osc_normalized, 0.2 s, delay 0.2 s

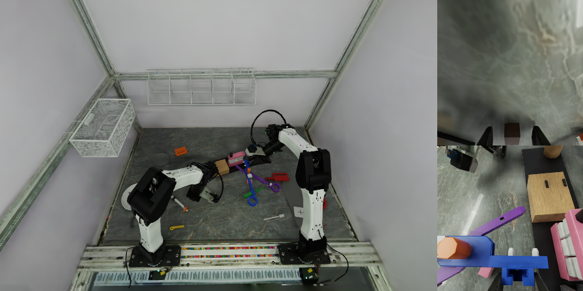R 391 -120 121, -19 69 -69, 97 26 -1, 26. L 263 168 18, 9 24 -97, -94 35 0, 36. Camera -114 58 871, 64 -2 -77, -2 -100 1

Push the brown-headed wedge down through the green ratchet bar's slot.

[0.000, 0.000, 0.000, 0.000, 0.000, 0.000, 0.70, 0.002, 0.000, -0.002, -0.002, -0.002, -0.001, 0.28]
